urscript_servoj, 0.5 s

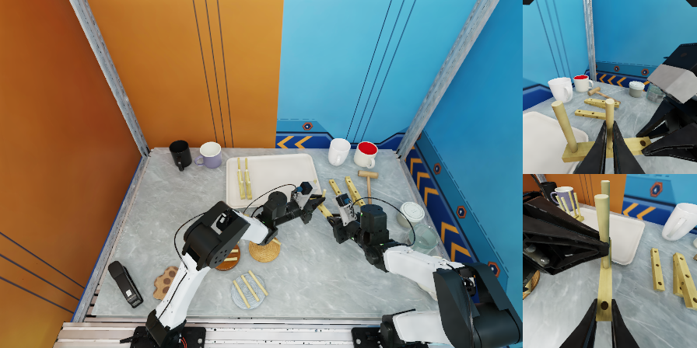R joints 12 79 26 19 -15 -10, 345 -187 88, 74 42 -53, 50 -87 0, 18. L joints -43 132 71 61 22 -1, 395 -149 132, 42 -91 0, -91 -42 2, 8. Camera -129 51 874, 65 0 -76, 0 -100 0
servoj([0.2031, 1.3738, 0.4534, 0.3378, -0.2641, -0.1677]) # right
rq_move(207) # right
servoj([-0.7435, 2.2991, 1.2466, 1.0570, 0.3891, -0.0232]) # left
rq_move(233) # left

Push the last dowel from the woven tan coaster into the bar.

servoj([0.2024, 1.3773, 0.4513, 0.3497, -0.2606, -0.1684]) # right
rq_move(255) # right
servoj([-0.7447, 2.3007, 1.2445, 1.0551, 0.3857, -0.0233]) # left
rq_move(177) # left
